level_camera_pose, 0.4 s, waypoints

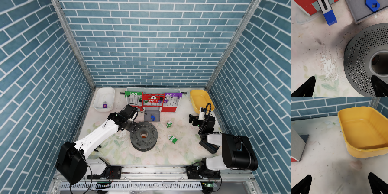R 402 812 492, 4 45 89, 99 7 -8, 94. L -97 758 384, 12 92 38, 90 6 -42, 94. Camera 893, 1 77 64, 100 -1 0
R601703373504545589599507492094 L476690346512592538590506458094

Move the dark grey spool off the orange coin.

L484692342512597521587500450094
